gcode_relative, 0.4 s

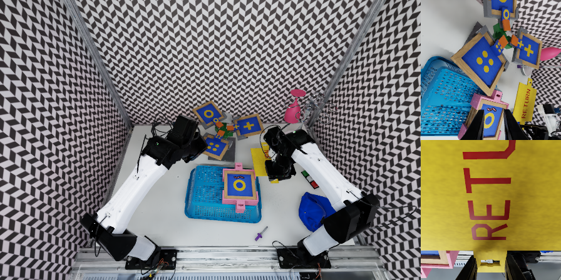R 253 -196 204, -1 -1 -100, 2 -100 1, 31. L 330 95 321, 58 -37 -73, 29 -74 61, 24. Camera -107 58 905, 63 1 -78, -1 -100 -1

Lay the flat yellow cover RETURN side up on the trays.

T1 G91 G1 X-15.1 Y25.4 Z-1.2 A0.2 B-0.2 C-0.4 S0.0
T2 G91 G1 X0.0 Y0.0 Z0.0 A0.0 B0.0 C0.0 S23.7
